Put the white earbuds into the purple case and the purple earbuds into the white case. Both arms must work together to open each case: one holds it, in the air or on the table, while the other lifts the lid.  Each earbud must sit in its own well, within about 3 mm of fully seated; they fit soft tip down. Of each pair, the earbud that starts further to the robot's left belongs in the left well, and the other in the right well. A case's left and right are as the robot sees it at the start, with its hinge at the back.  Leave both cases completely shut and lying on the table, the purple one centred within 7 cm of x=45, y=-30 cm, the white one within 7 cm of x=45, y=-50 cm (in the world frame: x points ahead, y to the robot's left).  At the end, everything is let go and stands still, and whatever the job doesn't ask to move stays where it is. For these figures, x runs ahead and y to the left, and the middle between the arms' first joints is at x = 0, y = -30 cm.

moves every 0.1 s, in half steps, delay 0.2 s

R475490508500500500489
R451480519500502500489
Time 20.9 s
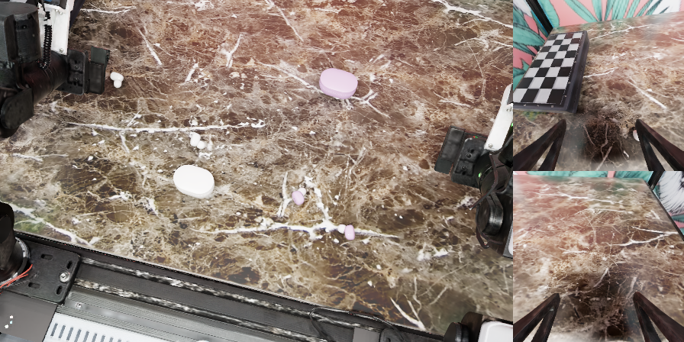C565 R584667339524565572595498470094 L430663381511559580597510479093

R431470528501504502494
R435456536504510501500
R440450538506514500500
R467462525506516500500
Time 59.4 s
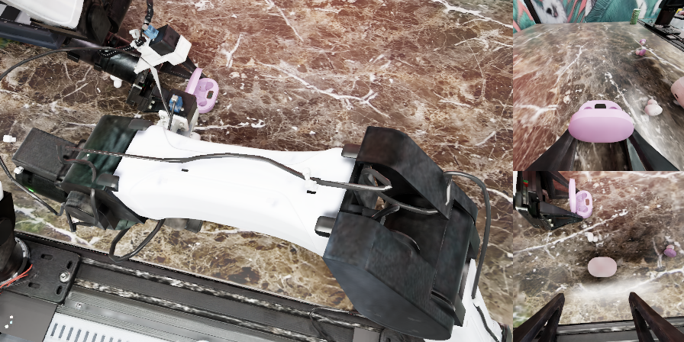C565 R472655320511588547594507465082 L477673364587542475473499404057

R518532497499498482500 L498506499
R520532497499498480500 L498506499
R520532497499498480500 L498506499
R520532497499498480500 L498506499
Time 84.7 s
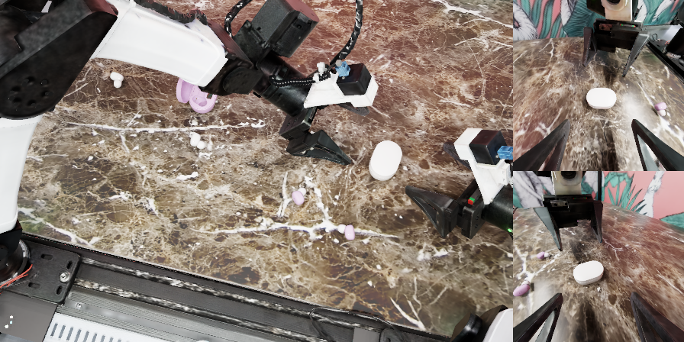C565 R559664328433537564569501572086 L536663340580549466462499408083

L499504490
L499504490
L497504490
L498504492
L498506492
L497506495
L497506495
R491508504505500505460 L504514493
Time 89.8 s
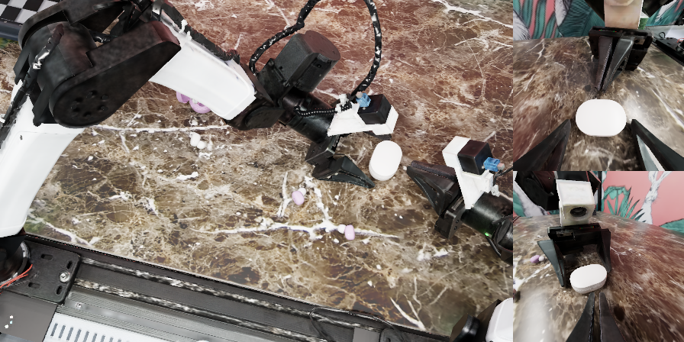C565 R555668331430525567569500572005 L546673335583543465461499408079

L495504497499502502494
L495504495499502502494
L495504495499502502494
L495504495499502502494
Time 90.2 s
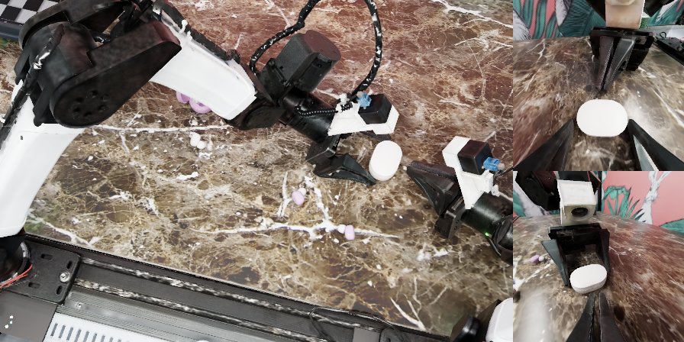C565 R555668331430525567569500572005 L546673335583543465461499408071

L495504495499502502494
L495504495499502502494
L495504495499502502494
L495504495499502502494
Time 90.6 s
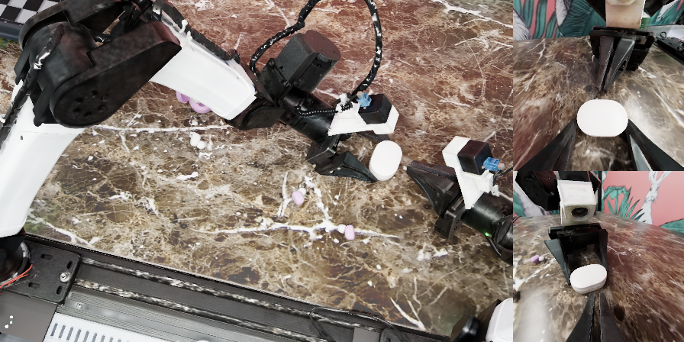C565 R555668331430525567569500572005 L546673335583543465462499408063

L495504495499502502494
L495504495499502502494
L495504495499502502494
L495504495499502502495
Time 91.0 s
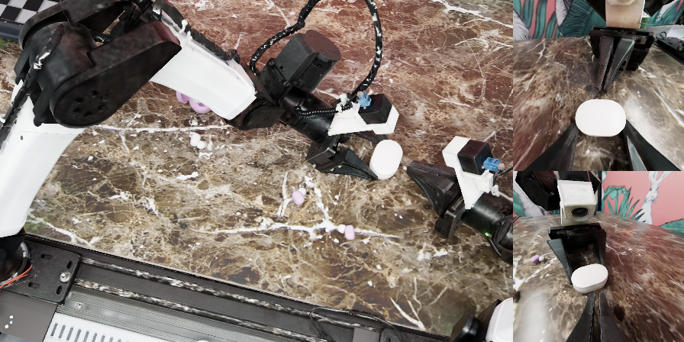C565 R555668331430525567569500572005 L546673335583543465462499408058

L495504495499502502495
R492502502498496501500 L495504495499502502507
R485504504498492501500 L495504495
R481504507498490501500 L495504495
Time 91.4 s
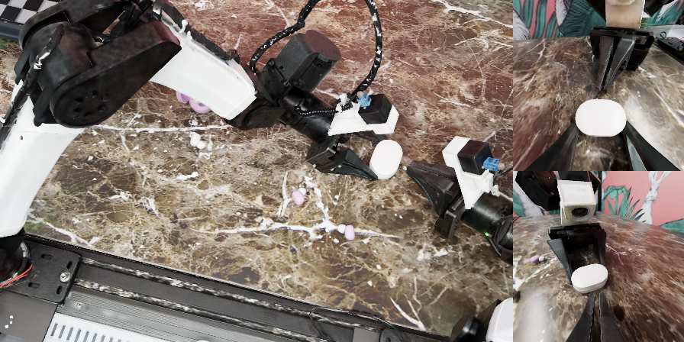C565 R555668331430525567569500572005 L546673335583543465461499408058

R486504508500492500500 L495504495
R490504511500492500500 L495504497
R488506511500492500500 L495504497
R489506513500492500500 L495504497
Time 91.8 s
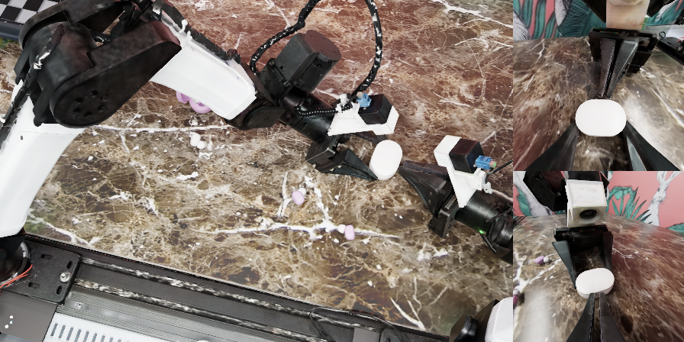C565 R552668331427525563565500576005 L546673335583543464461499408058

R490506511500494500500 L497504497
R492506508 L499504496
R494506508 L500504494
R493506506 L500504494
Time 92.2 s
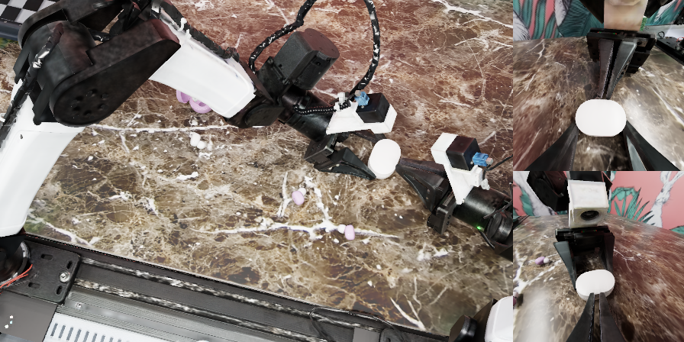C565 R551668332426524562564500577005 L545673336583543464460499408058

R495506505 L500504494
R495506505 L500504494
R495506505 L500504494
R495506505 L500504494
R492502508501494498500 L500504494
R488498509503492497500 L500504494
R488492509509492494500 L500504494
R488486509513492493500 L502504491
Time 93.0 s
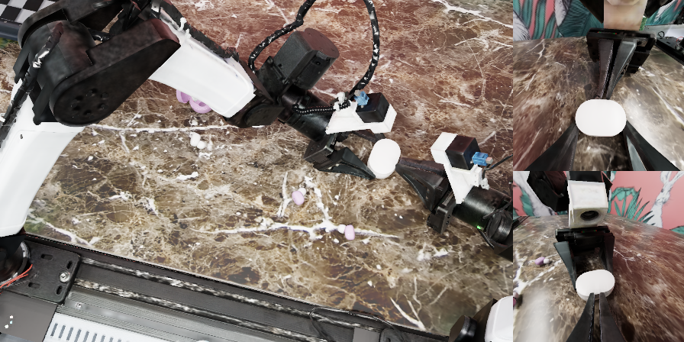C565 R551668332425524562564499577005 L545673336583543464460499408058

R488480509518494491500 L502504491
R488476509520494489500 L502504491
R487478505520494489500 L502504491
R489476507518494489500 L502504491
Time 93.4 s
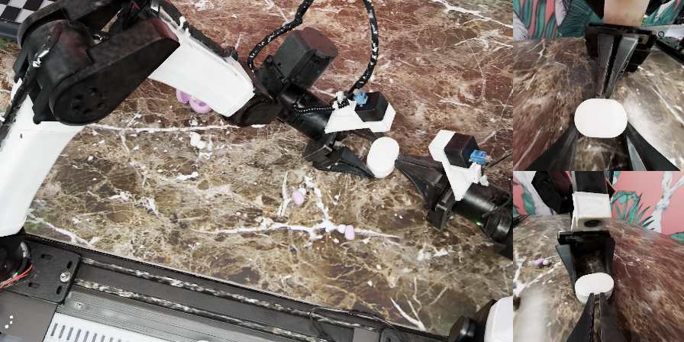C565 R550666333425523562562493578005 L545673336583543464460499408058

R491480504516494492500 L502504491
R495484503514496492500 L502504491
R495484503514498492500 L502504491
R495482505514498492500 L502504491
